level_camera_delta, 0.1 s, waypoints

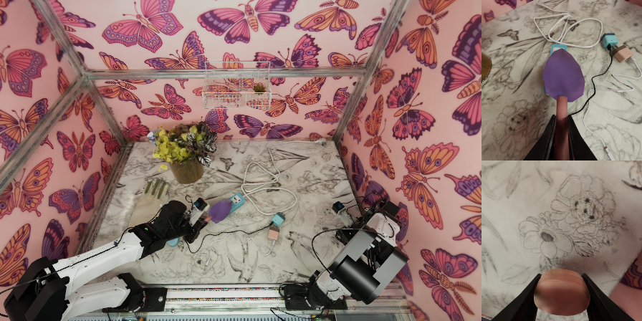R 389 842 326, -12 95 29, 86 -4 51, 57. L -149 796 353, 53 69 49, 69 -2 -73, 18. Camera 888, -1 77 63, 100 1 0

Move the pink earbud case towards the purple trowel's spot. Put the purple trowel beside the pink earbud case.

R490522498500498508481 L552476515509504493482
